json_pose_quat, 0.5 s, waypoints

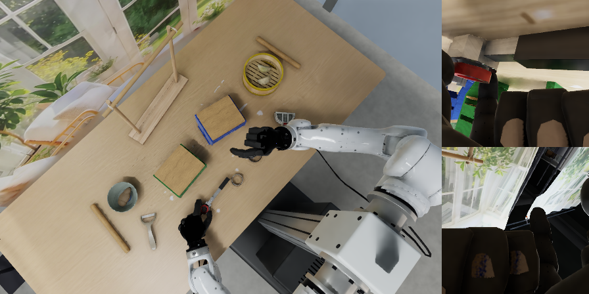R 351 -35 245, 31 85 -42, -40 -29 -87, 36, tips -11 -130 179, -4 -186 184, 3 -140 115, 13 -136 104, 23 -130 90. L 314 175 25, -1 -79 -61, 100 -2 0, 28, tips -28 132 183, -26 182 185, -9 137 114, 2 136 103, 13 133 91. Camera 287 129 1130, 12 -16 -98, -75 -66 1
{"right": {"position": [0.351, -0.035, 0.245], "rotation": [0.537, -0.802, 0.263, -0.019], "gripper": 0.036, "thumb": [-0.011, -0.130, 0.179], "index": [-0.004, -0.186, 0.184], "middle": [0.003, -0.140, 0.115], "ring": [0.013, -0.136, 0.104], "little": [0.023, -0.130, 0.090]}, "left": {"position": [0.314, 0.175, 0.025], "rotation": [0.310, 0.639, 0.629, -0.315], "gripper": 0.028, "thumb": [-0.028, 0.132, 0.183], "index": [-0.026, 0.182, 0.185], "middle": [-0.009, 0.137, 0.114], "ring": [0.002, 0.136, 0.103], "little": [0.013, 0.133, 0.091]}}

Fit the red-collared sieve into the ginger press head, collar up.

{"right": {"gripper": 0.039, "index": [-0.003, -0.186, 0.184]}, "left": {"position": [0.314, 0.172, 0.027], "rotation": [0.311, 0.640, 0.628, -0.315], "gripper": 0.007, "index": [-0.027, 0.182, 0.185]}}
